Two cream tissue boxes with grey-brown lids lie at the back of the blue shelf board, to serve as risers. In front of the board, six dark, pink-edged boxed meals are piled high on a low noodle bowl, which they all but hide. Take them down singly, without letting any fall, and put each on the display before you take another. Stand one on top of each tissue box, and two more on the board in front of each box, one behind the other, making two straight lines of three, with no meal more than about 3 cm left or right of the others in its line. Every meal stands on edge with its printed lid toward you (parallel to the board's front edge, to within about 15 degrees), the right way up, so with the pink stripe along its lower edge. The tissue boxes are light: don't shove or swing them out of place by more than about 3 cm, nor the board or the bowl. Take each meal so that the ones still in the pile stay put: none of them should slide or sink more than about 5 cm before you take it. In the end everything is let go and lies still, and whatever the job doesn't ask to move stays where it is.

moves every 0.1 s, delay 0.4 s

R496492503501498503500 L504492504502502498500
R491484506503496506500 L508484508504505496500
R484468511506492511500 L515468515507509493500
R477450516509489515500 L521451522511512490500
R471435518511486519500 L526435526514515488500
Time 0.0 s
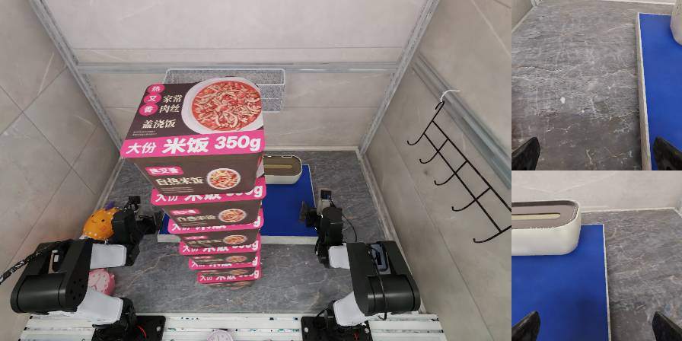C550 R556695375499536593600505499095 L396706371488552585599500515094

R468430516510484521500 L529431523513517486500
R467432509507483522500 L531431516511519486500
R467434505504481522500 L532432510510521486500
R467435499502480521500 L533431504509522486500
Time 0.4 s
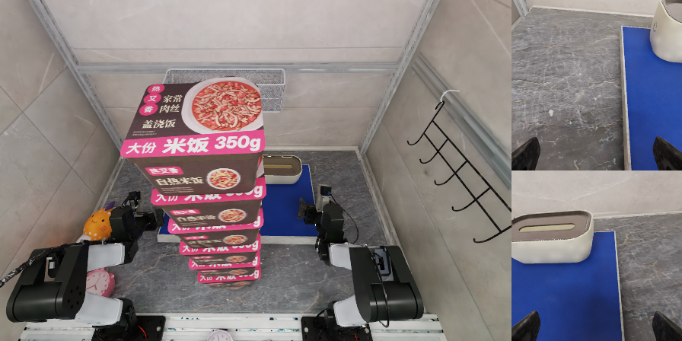C550 R551688377490532594599513506095 L401698374497547588600494507094

R468433495501480520500 L534430500508522487500
R469433490500479519491 L534427495508522488500
R470433486500479518491 L533426491508522488500
R472434482499479517490 L532427485507523489500
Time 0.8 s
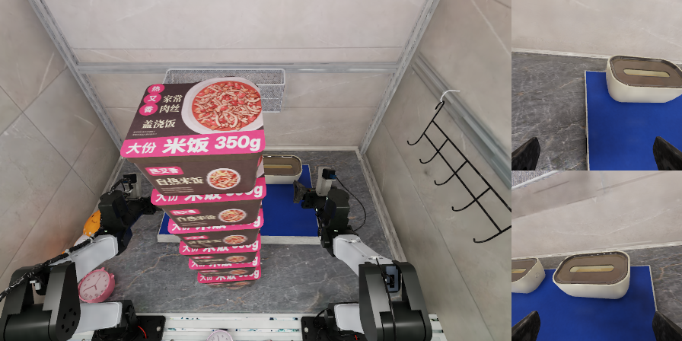C550 R542665381468517593591532526095 L410675381521532592597481485094

R473434479498479516494 L531427481507523490500
R474434475497479515492 L530428477507522492495
R475433472497479514494 L529427473507522492495
R477435468497479513492 L528428469506522493495
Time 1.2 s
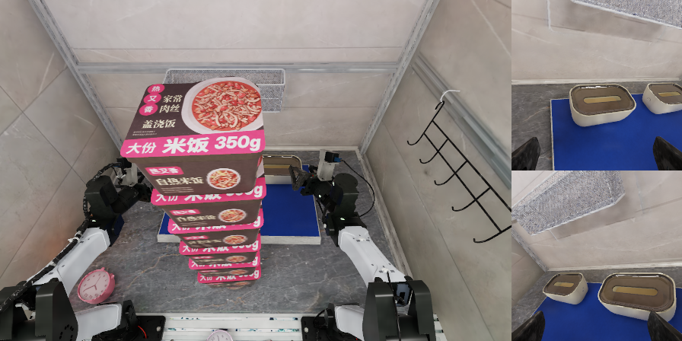C550 R534645379449508585578546543085 L419653380542520588589473464094

R478436465496479511494 L527429466506522494500
R480438462496479510492 L526431462506522496500
R481438460496480509494 L525433459506521496500
R482440457496480508492 L525435455506521497500
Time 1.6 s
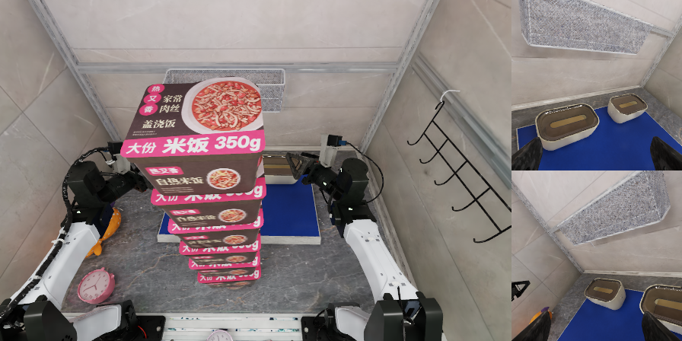C550 R528627375435501576564555554076 L426634376558511581580471447090

R483442455495480508494 L524436453506521498500
R484443452495480507493 L524438450507521499500
R485445450495480506495 L524439448507521500500
R486446447495480504500 L524443445507521500500
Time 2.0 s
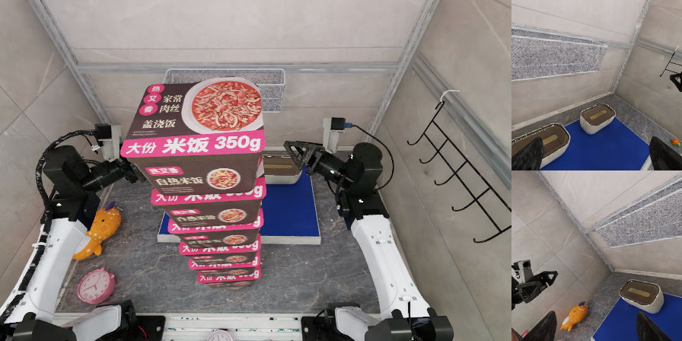C550 R522608366422494562547561564067 L433613367573502568566473430088

R486448445495480503500 L524445443507521501500
R485452443495479502500 L525450442507521502500
R484457444494479501500 L525452441506521502500
R485462446493479500500 L525457442506522502500
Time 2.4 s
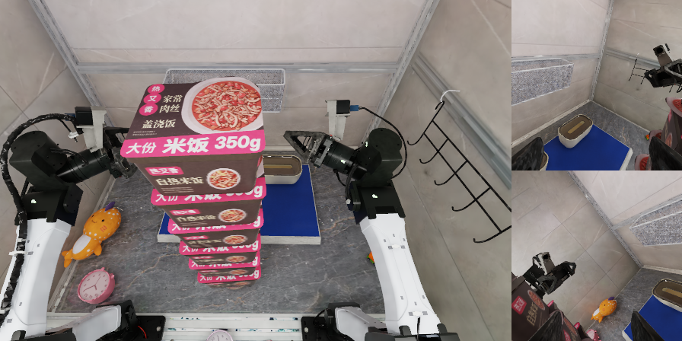C550 R518589353412489546529565571059 L440591353585495552551482416088

R486465448493479499500 L523461444505522503500
R489473454493482499500 L519470451504519503500
R490479459494484498500 L516475457503516502500
R494489473494489498500 L510488472500511501500
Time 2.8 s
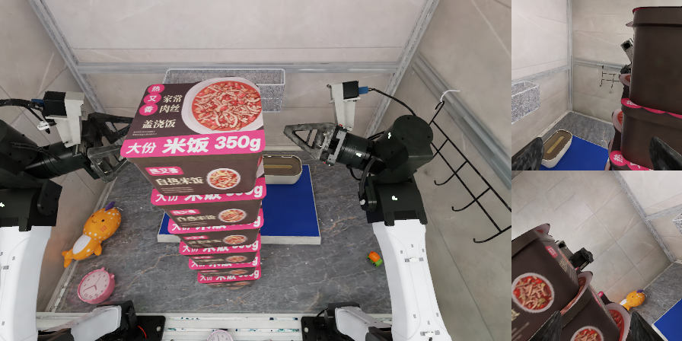C550 R513572336405487527513564576059 L448573335594491532532495405088

R496496485495493499500 L505496486497506501500
R498501495495497499500 L502500496496503501500
R499502498495498500500 L501500497497502501500
R499502498496498500500 L501499496
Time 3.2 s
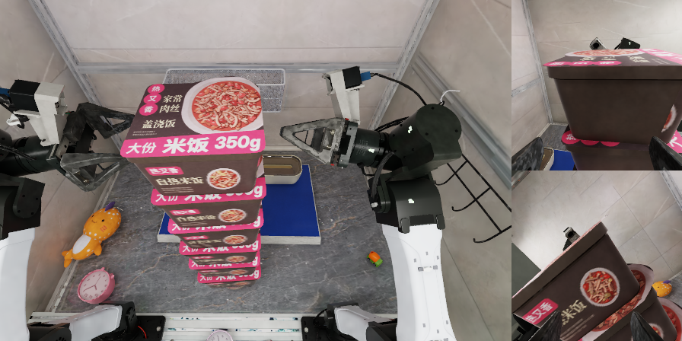C550 R510563323401489512502564577059 L453564322599491514515504401088

R499501498497499500500 L501499494
R499500498 L501499495
R499500498 L501499497
hold
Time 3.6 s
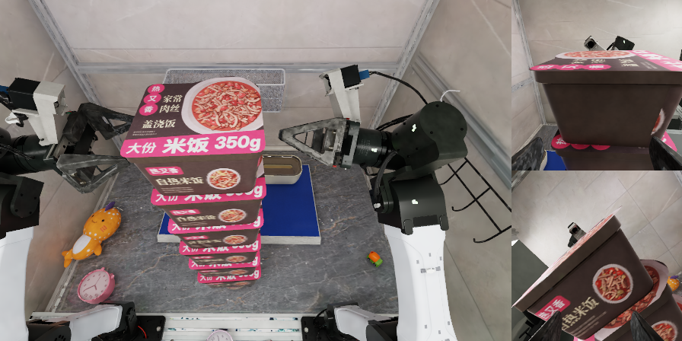C550 R510563322401490510500567574059 L453564322599492513513501401088

hold
hold
hold
R500498499
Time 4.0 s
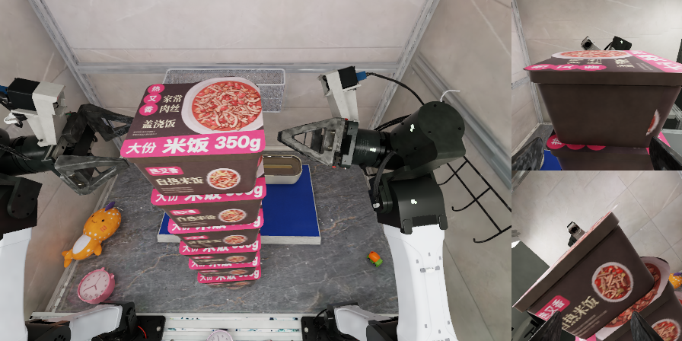C550 R510563322401490509500569573059 L454564321599493512512500401088

R500498499
R501498499
R501498499
R501498499
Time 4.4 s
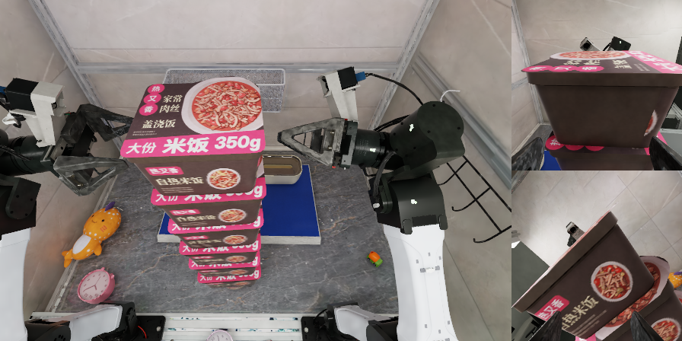C550 R510564322401490509500569572059 L454564320599493512512501401088

R501498499
R501498499
R501498500
hold
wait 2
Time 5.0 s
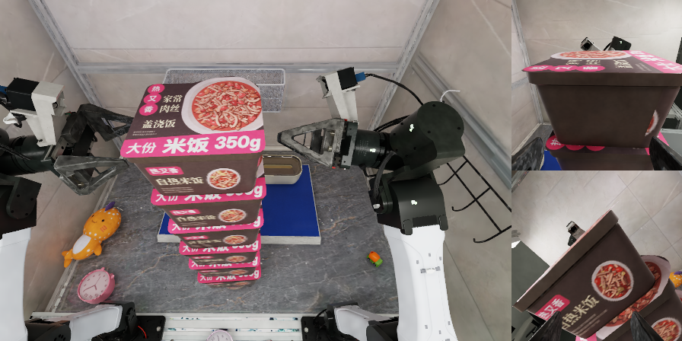C550 R510564322401490509500569572059 L454564320599493512512500401088

hold
R490499500501499501500 L508500500500502499500
R481499500501497502500 L517500500501505498500
R473505500498494501500 L524504505498507498500
R470514505494492499500 L524508512496505499500
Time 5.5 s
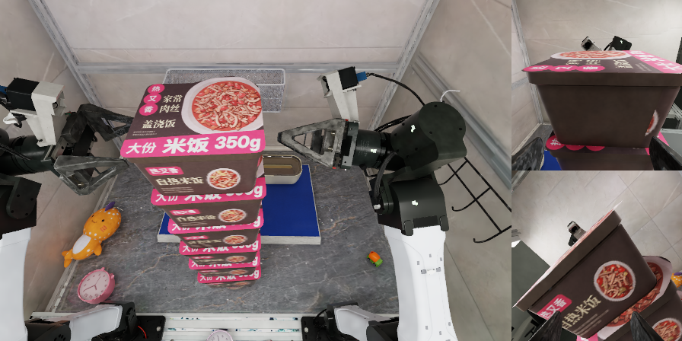C550 R510563322401490509500568573059 L454564320599493512512500401088

R476518509492494498500 L518510516495502500500
R483518510492495497500 L511509515495500501500
R487508507493495497500 L507502511495500501500
R488500507493495498500 L505495510494500501500
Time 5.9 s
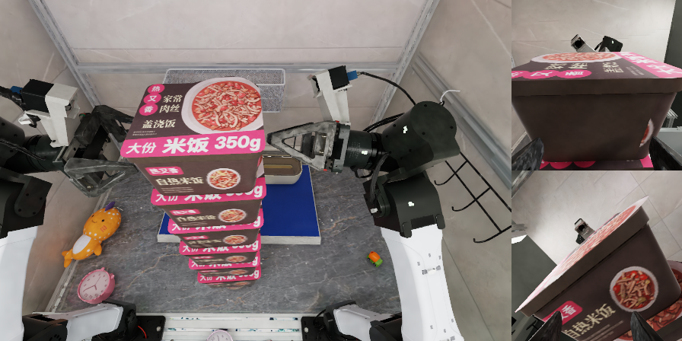C550 R503562318401487502493566575059 L461564319600492502502500400088

R485485514495494501500 L500481514496498499500
R483473518498493504500 L496472520498496498500
R477474529498492506500 L491475530499494497500
R474478532499491508500 L488482538499492497500
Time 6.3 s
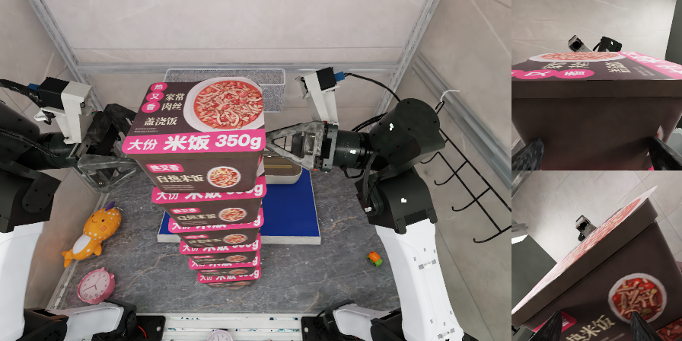C550 R502562319401487502493567574059 L462564320600492503503499400088

R471486537497491509500 L488490543497492498500
R470490532499490509500 L489494546499492498500
R469493526502489509500 L490497544502493499500
R467496522504488509500 L490500544504493500500
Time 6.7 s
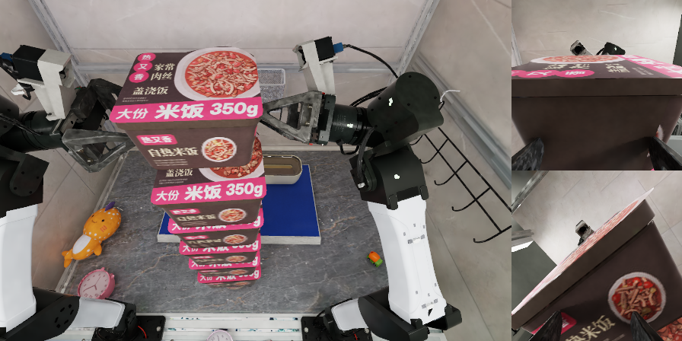C550 R499553327402483501489564576058 L459555326599489508509502400088

R468501520505488509500 L491506544505494501500
R468507519507488508500 L492512544506495503500
R469511518507489507500 L492518544506495504500
R473508502507489504500 L497514532504497503500
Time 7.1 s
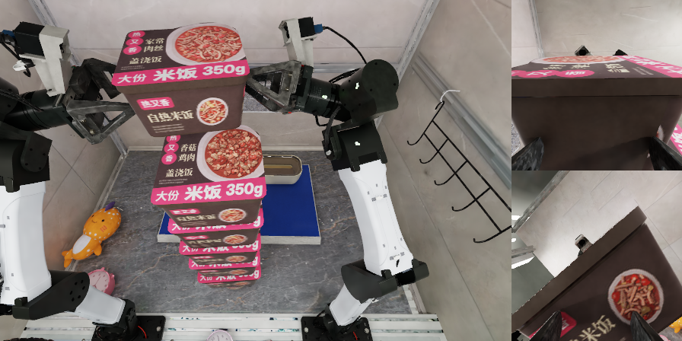C550 R494551344404473501483564575058 L454552339598488518519503402088

R475514498508489502500 L498520529505499504500
R475519496510488501500 L499524527506499506500
R473526500512488500500 L498529531508500507500
R474525498509488499500 L499528529505500506500
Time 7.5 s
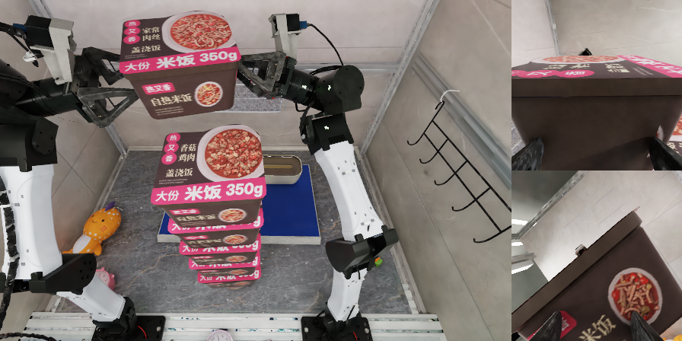C550 R489554361407463500477557579058 L450555353596489526527510404088

R474532499510489496500 L501533529505501507500
R475536497512489495500 L504536525507502508500
R475538495514489494500 L505537522509503508500
R474545496515489492500 L505542521510504509500
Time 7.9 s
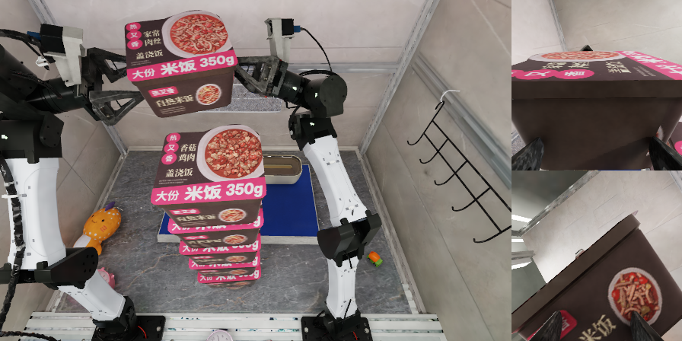C550 R487557367409459496474550583058 L448559358596492527528519406088

R473551497515490490500 L505545520511506509500
R473545492514490490500 L506537514511506508500
R473546492515491490500 L507539512513507508500
R472549493516492490500 L508540511515508508500
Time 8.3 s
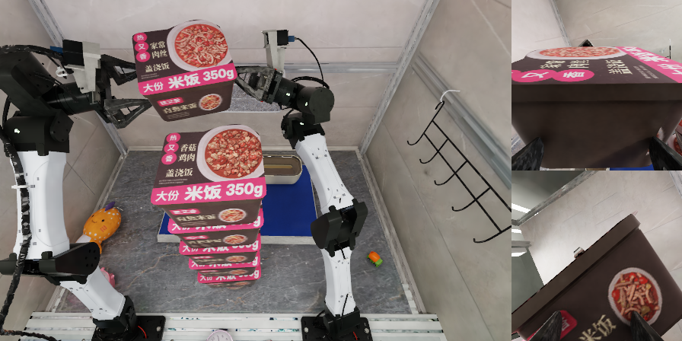C550 R486566374409458492473541587058 L447568365596496528528529408088

R472544492514492491500 L508535508513508507500
R470547494515493491500 L508536508515508507500
R468550496516493491500 L508539509516509506500
R468544495513493492500 L508535506514509505500
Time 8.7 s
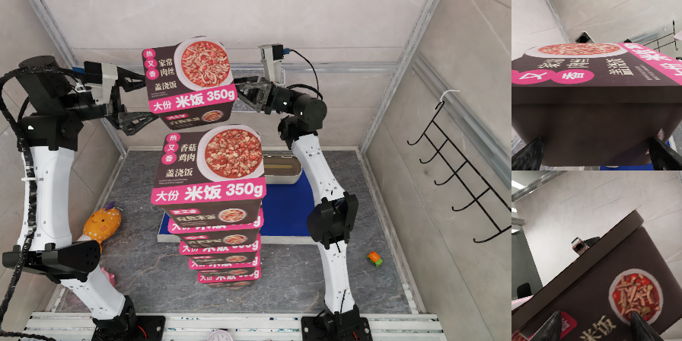C550 R485577378407465486474530592058 L446578371596502527524540412088

R467542496511494493500 L509531505514508504500
R467536494511494494500 L510525503515509504500
R467535494511495495500 L511523502516509504500
R466536496510494496500 L511521501517509504500
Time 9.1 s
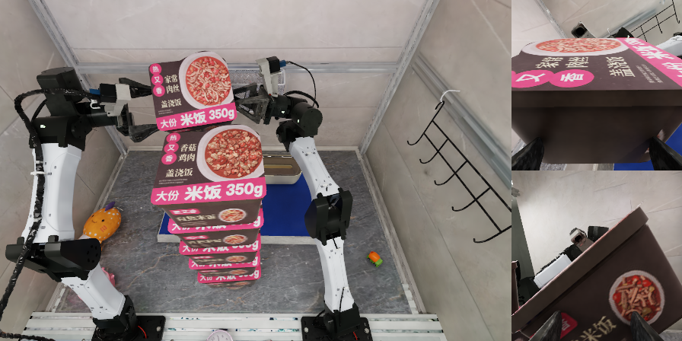C550 R484590382405474481477514596058 L445591376596506526519555418088

R463544502511495496500 L509529506517509504500
R460550507511496497500 L507536511519508505500
R459547507510496498500 L508534511517508504500
R457546508510497499500 L508534512518508504500
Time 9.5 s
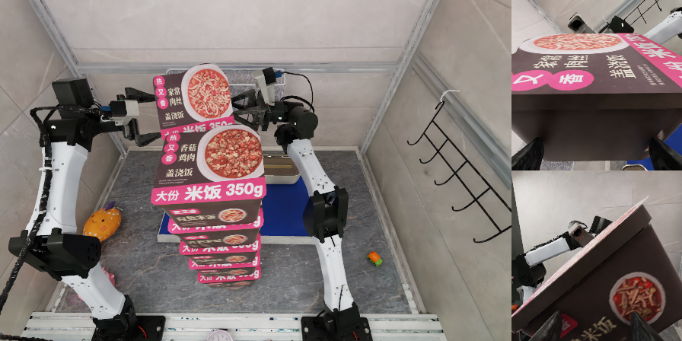C550 R483597384404479480479499598058 L443598380596508527515567427088

R454545508510498501500 L508533513519508503500
R455537504507497501500 L510526509517509502500
R453539505507498502500 L510527510517509502500
R451541507508500502500 L511529512519509502500
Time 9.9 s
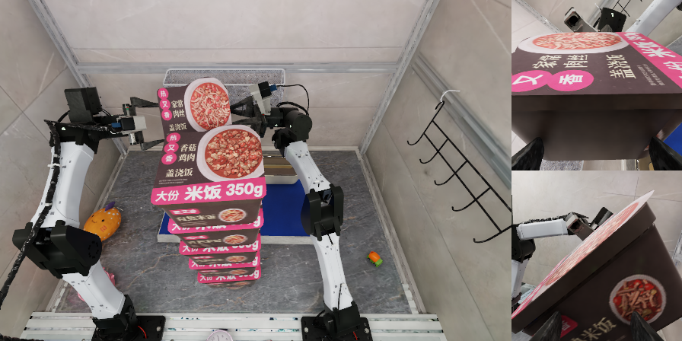C550 R481607388403485479481485597058 L441607385595510528510577437088

R454531501505499502500 L513521506515509501500
R452534502505500501500 L514524508515510501500
R451536503507501501500 L515525510517510501500
R448542506509502501500 L514532512519511500500
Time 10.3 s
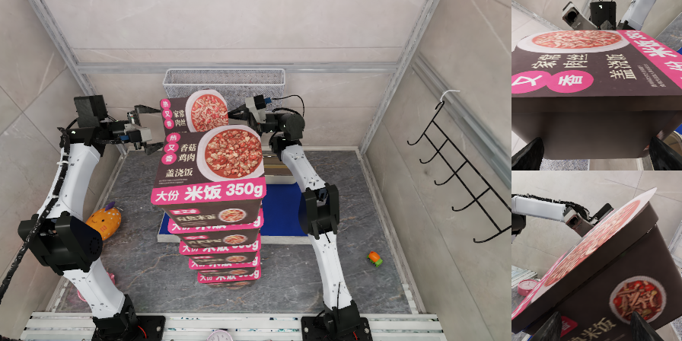C550 R478619395403488480485467593058 L438617392595511530506587451088

R446547507509503501500 L514537514519511500500
R446549507510504500500 L515537515518512500500
R446545505512506499500 L517535513519512500500
R447542503513506497500 L519532511520513500500
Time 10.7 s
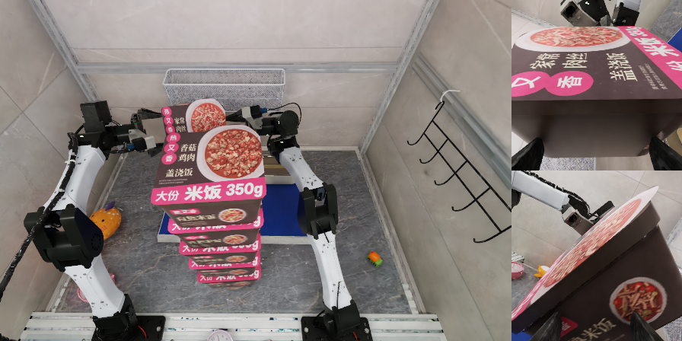C550 R475627399402491482488454588058 L435625398594510532503593464088

R448542501514506496500 L520533509520513499500
R451532496510504496500 L523523502515513499500
R452532494510504495500 L525525501514513499500
R453530494511504494500 L526524501514513499500
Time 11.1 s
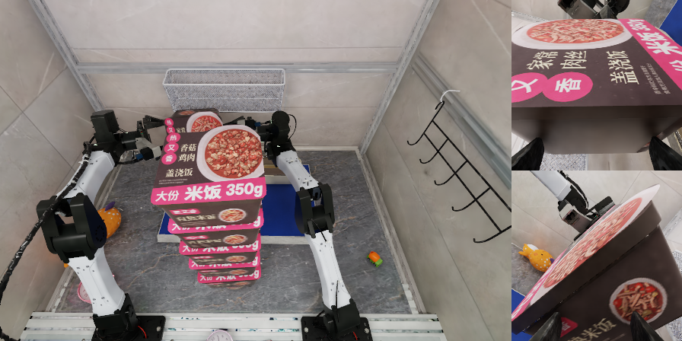C550 R472639406401493488493445583058 L432637406593508535501597475088

R455525491511503494500 L527521500513513499500
R455530493510504492500 L528528502512512499500
R456531494511505491500 L530533504511511500500
R457524490509502492500 L531526499509511500500
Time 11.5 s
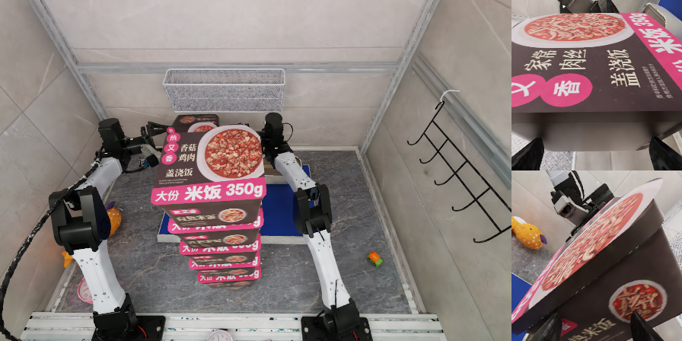C550 R469650412400499497498434575058 L430648414593504537499600490088

R458522489509501493500 L532528499508510500500
R459518488510500493500 L533528499508509500500
R461515485510498496500 L532530496506509500500
R463514483508496498500 L532533494503510500500
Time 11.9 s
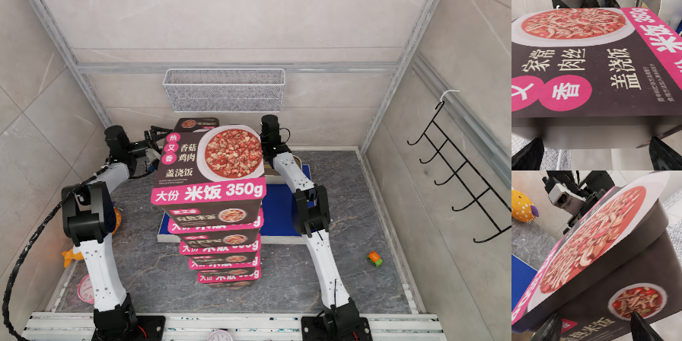C550 R468659417401507508500429570058 L429657419592501538499600499088

R464511478504493501500 L532529489500511499500
R464510475501491502500 L533526487497511499500
R464509473501489503500 L533523485496512499500
R464507473501489503500 L533520485497512500500
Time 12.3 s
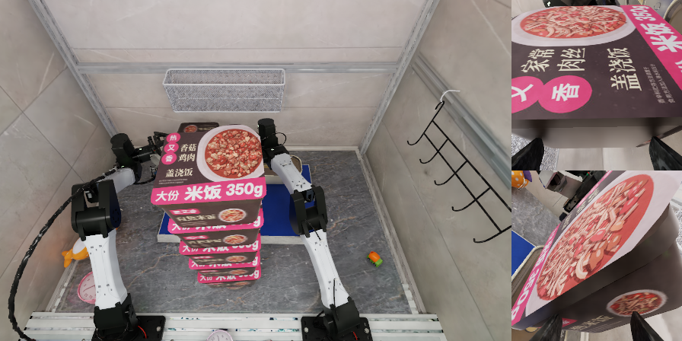C550 R468668422403516520500424565058 L428666423591499541499600506088

R474506481501492503500 L522516490497508499500
R482506487500494502500 L514514494497504499500
R487505491500496502500 L509512496497502499500
R492503492500496502500 L502509496497501499500
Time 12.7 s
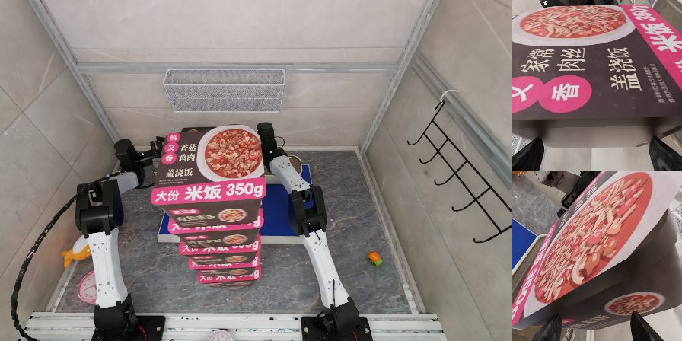C550 R468672423404519521500426567058 L427671424591499542499600504088

R497503493500496502500 L498507496
R500502493500496502500 L495507496498501500500
R502501493499496502500 L493507496
R505501494498496501500 L490507497498500499500
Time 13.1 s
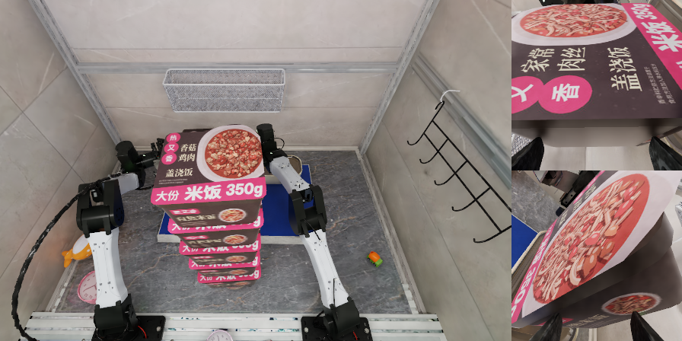C550 R468674423404519522501426567058 L427674424590499543500600503088

R507499494498496501500 L488507498
R507498494498496501500 L487507499497499499500
R509498494497497501500 L485508499496498499500
R509498494497497501500 L484508500496498499500
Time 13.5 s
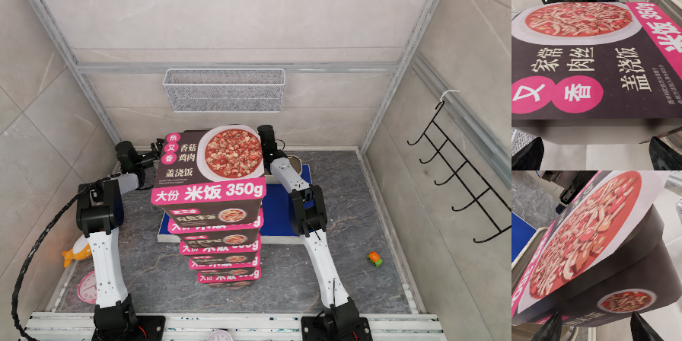C550 R468676424404519523501425566058 L427674424591499542499600504088

R506497493497497501500 L486508499496499499500
R503493492498496502500 L490508499496499499500
R500491490498495502500 L492508499496500499500
R500491490498495502500 L493508499496500499500
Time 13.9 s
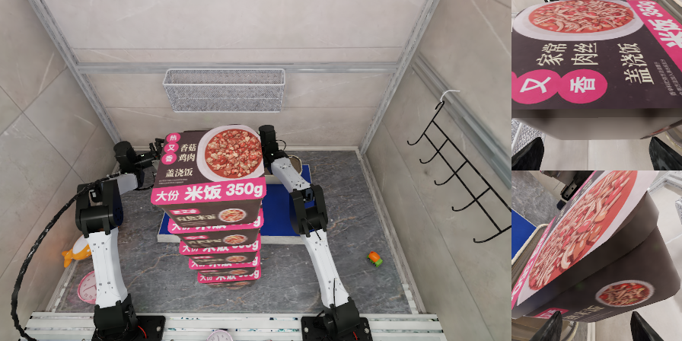C550 R470677424405519523501425566058 L425673424590499543499600505088

R500492490498495502500 L493508499496500499500
R499492490498496502500 L493508499496500499500
R500492491498496501500 L494508499496500499500
R500493494498498501500 L496507500497500499500
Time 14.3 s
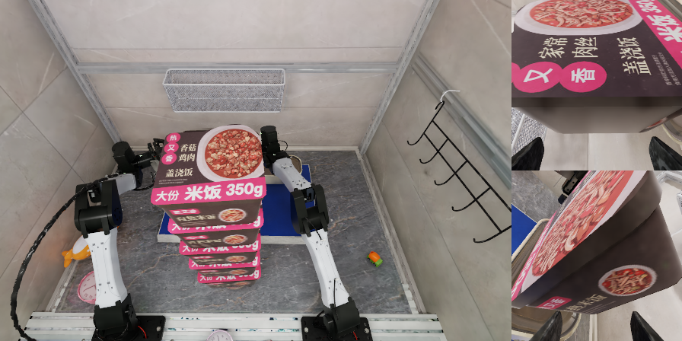C550 R471677425405519524501425566058 L424673424590499544499600505088

R500495497 L498507500497500499500
L500505500
R500503500 L500502500
R501504501
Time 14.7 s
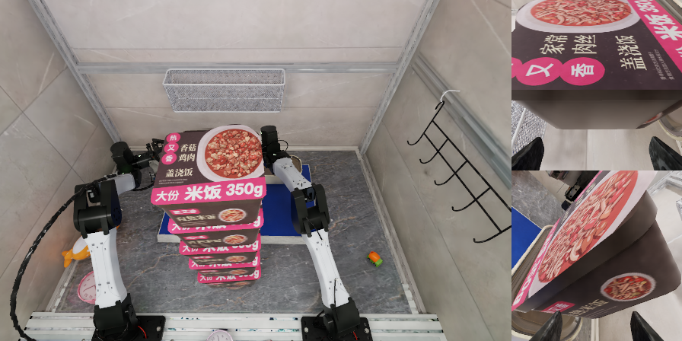C550 R471675423404518520500426567058 L422674424590499544499600503088

R500504501
R500504501
R500503501
R500503501
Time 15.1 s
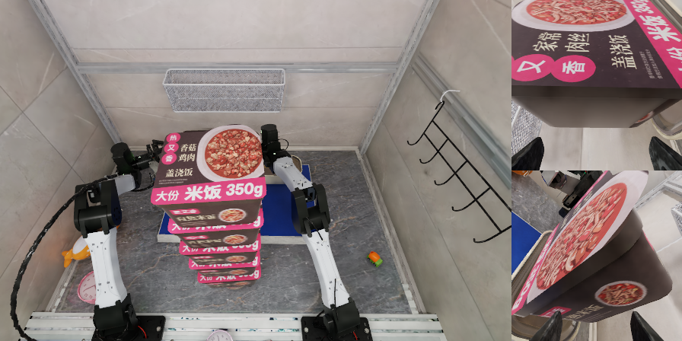C550 R471674422404518519500426567058 L422675424590499544500600501088

R500503501
R500503501
R500503501
R503497498499500500500 L498494498497500499500
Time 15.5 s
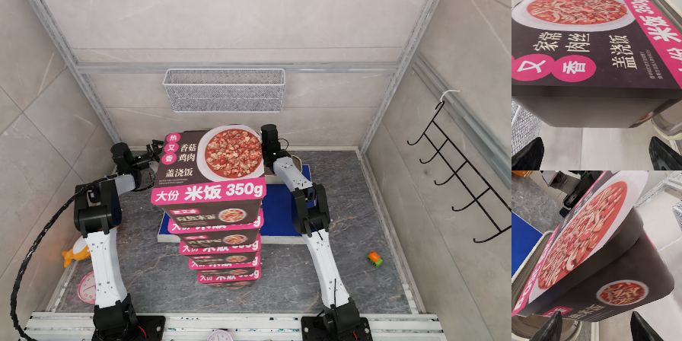C550 R471674422404518519500427568058 L422675424590499544500600501088

R505492495497499499500 L496488496494499498500
R510481489495499499500 L492477493488499496500
R514468484494498500500 L489465489483498494500
R517456479493497500500 L487450484481497492500
R518452475492496501500 L488441480480497492500
R519457472490496501500 L491442477478497491500
R519463470488496500500 L493448476476498490500
R519468468487497500500 L497453473474498489500
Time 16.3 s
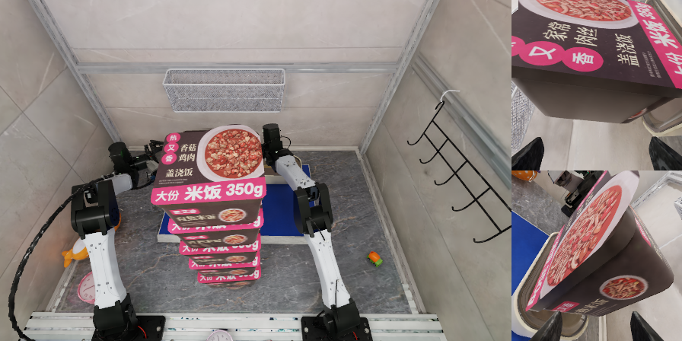C550 R474672420404521519499431573058 L420674423589502545505599486088

R519469468487497500500 L500456471473498488500
R520468465487497501500 L506456468473499488500
R520465465488497501500 L510454466474500488500
R521465463488498501500 L514453464474500488500
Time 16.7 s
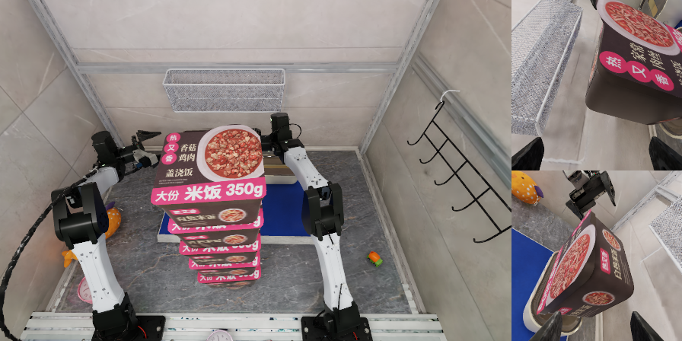C550 R481655412404522516499437578058 L415657418587504549515592465088

R521465463489498501500 L517453462474501488500
R521467461488499501500 L521454458474501488500
R521467460488499502500 L524453456474502489500
R522468458489499502500 L526453453474502489500
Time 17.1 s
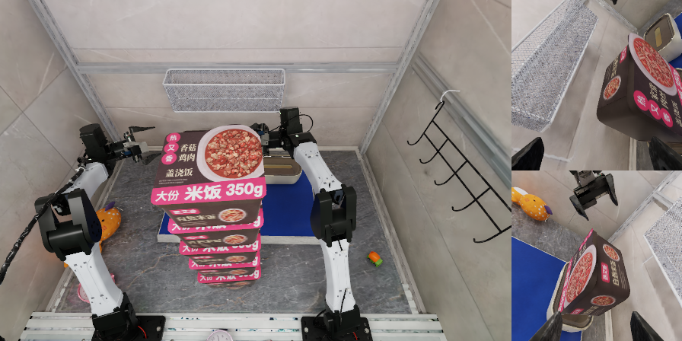C550 R487643403404523514499445583058 L416645410587507549525578443088

R522467457489499502500 L530453451474503489500
R522466455490499502500 L533450448475504489500
R522466454490500502500 L533448445476504489500
R522468451490500503500 L533447440477503490500
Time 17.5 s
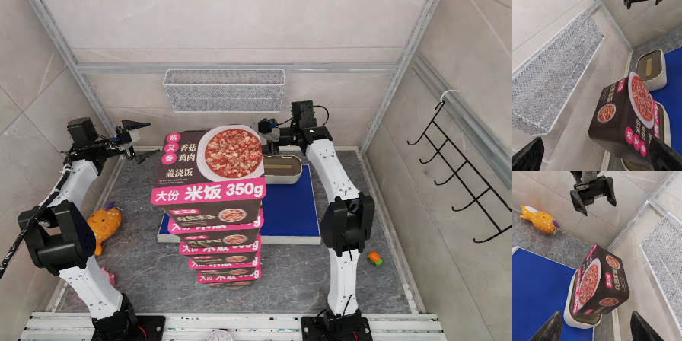C550 R494632394404523514500451587058 L419635401587509548533561428088

R522468450490500503500 L533448436477504490500
R518473454491500503500 L530454440479504492500
R514478459492500503500 L527460445482503493500
R511482463493499503500 L524467449483503494500
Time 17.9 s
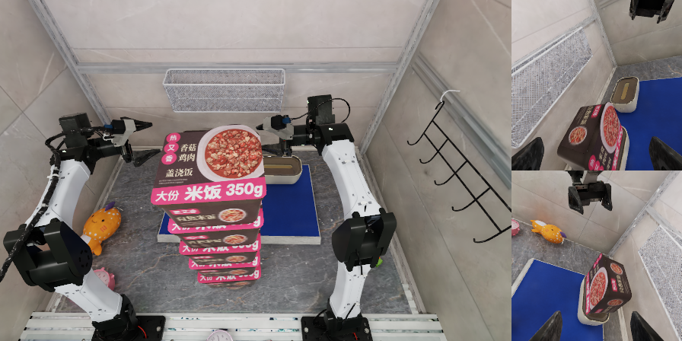C550 R502618379404523515504456590058 L428622386590512542537533413088

R506491476493499502500 L518478463488502495500
R506491477494499502500 L517477463490502496500
R506490475494499503500 L517476460490503496500
R508485469495499503500 L520473453489503496500
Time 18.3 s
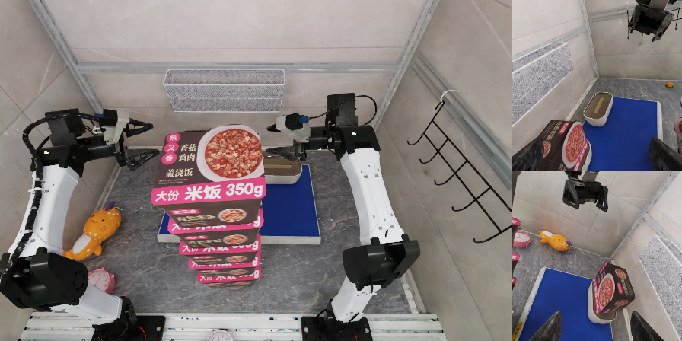C550 R508609367404522517507458591058 L434611373592513538536515408088

R506487474497498503500 L516475460494503498500
R503486472497497503500 L516474457495503498500
R502487471497497503500 L517475456493504497500
R503484467497498503500 L519476451491504497500
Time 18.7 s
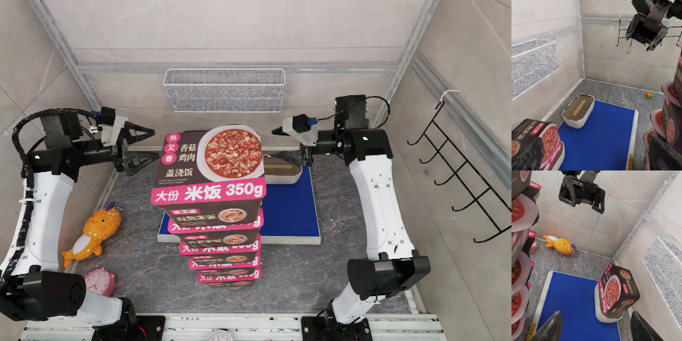C550 R511604359404521518509462592058 L439607363593514534535496406088

R503486473498498503500 L515478459495504498500
R501486470498497503500 L514478457495504498500
R499488470497495504500 L515480455493505497500
R498488467496495504500 L518480449491506496500
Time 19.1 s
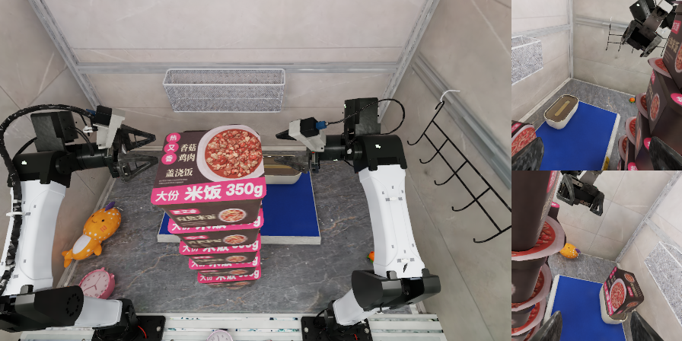C550 R512600350404520518509463592058 L443601353594514530532486406088

R498491474497495503500 L514482457495505497500
R496491472497494503500 L513481456496506497500
R495493474496494503500 L512482459495507497500
R494492474497493503500 L513484459495508497500
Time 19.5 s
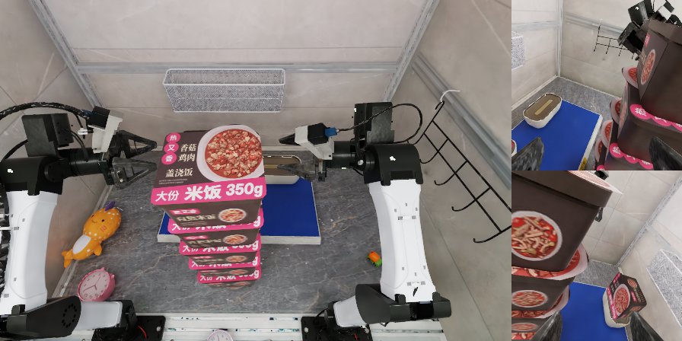C550 R512595341403518517509462592058 L446598344595514527529477407088

R494491473497493504500 L511484460496508497500
R495492478497493503500 L509486464498507497500
R496494483497494503500 L507486467499506497500
R496497488497494503500 L507488470500506498500
